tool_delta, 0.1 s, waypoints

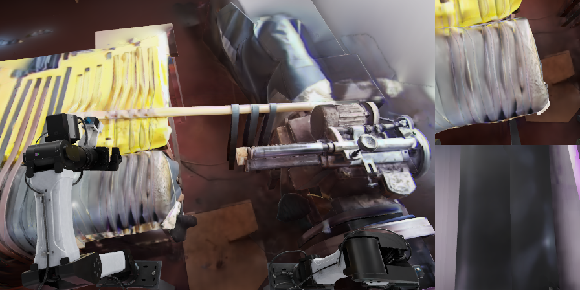R 562 1001 90, 61 79 1, 11 -8 -99, 57. L -361 660 388, 2 88 48, 100 0 -3, 95. Camera 974, -2 83 55, 100 2 0

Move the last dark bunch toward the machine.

R508499498501502499460 L500500500
